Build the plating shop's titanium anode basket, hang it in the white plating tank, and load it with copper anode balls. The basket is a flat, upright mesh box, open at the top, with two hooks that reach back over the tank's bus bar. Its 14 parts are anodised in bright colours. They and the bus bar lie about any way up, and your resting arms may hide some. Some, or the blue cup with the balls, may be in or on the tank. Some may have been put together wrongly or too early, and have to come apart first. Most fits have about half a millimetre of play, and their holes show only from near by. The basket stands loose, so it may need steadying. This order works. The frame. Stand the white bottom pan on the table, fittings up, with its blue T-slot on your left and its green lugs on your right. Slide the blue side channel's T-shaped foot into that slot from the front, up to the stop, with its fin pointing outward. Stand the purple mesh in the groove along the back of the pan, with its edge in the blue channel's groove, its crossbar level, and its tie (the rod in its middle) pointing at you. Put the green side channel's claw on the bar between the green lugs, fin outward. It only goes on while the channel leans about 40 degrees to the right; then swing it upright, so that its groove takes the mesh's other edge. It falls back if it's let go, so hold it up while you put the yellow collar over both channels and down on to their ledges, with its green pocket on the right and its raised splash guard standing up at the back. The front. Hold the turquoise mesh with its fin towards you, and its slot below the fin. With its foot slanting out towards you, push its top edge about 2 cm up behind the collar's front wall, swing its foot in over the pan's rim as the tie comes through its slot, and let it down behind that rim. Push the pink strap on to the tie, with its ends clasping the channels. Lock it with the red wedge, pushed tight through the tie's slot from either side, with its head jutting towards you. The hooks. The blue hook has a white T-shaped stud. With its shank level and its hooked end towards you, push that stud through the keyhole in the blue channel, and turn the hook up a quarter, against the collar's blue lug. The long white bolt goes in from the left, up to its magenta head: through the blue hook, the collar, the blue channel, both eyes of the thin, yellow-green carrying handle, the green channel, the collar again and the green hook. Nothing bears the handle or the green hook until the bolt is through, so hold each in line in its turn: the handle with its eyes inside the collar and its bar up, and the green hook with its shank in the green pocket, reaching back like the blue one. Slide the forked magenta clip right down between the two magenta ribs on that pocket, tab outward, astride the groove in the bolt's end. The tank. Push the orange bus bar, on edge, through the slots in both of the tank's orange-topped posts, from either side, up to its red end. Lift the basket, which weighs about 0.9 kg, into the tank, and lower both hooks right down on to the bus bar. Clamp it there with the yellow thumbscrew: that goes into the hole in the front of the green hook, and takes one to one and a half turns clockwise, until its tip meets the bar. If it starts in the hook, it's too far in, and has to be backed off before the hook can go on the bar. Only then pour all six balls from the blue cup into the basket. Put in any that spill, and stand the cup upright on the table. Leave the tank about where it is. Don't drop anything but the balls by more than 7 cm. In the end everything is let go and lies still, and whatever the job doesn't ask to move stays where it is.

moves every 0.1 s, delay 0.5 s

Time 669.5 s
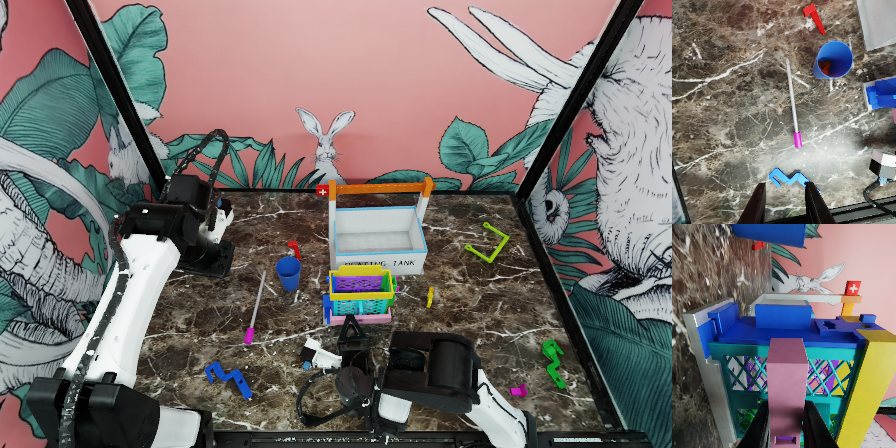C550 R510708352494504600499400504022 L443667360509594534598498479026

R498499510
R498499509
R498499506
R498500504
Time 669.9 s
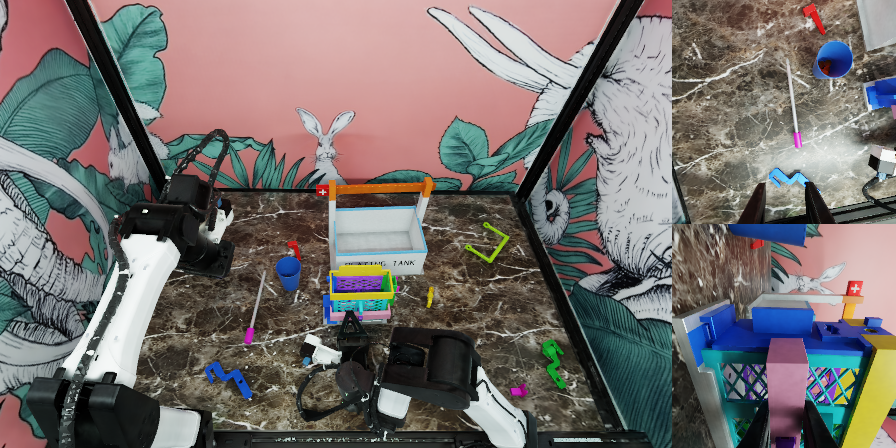C550 R510708354494504600499400504022 L443667360509594534598498479026

R498500503
R498500503
R498500503
R499500503
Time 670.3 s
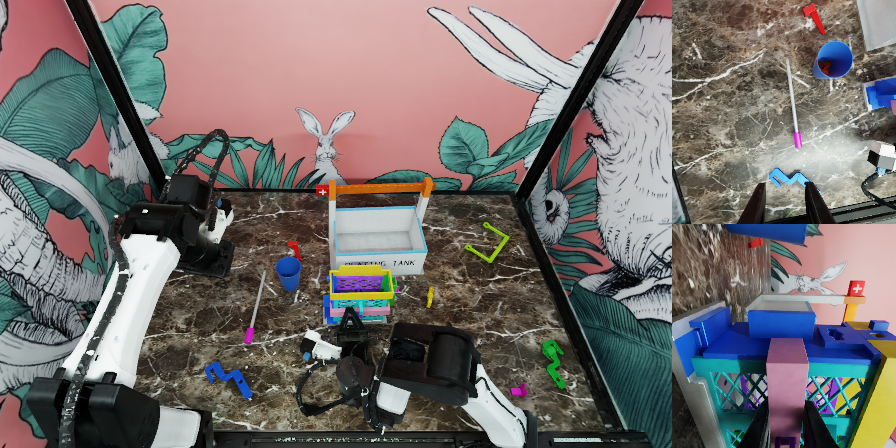C550 R510708356494504600500400504022 L443667360509594534598498479026

R499500502
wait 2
R500500501500500500515
R500500501500499500515
R500500500500500500512
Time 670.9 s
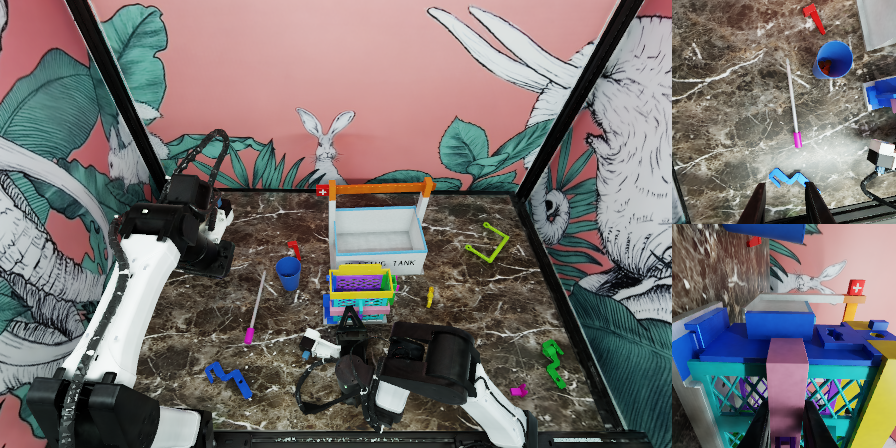C550 R510707357495504600500400504022 L443667360509594534598498479026

hold
hold
hold
hold
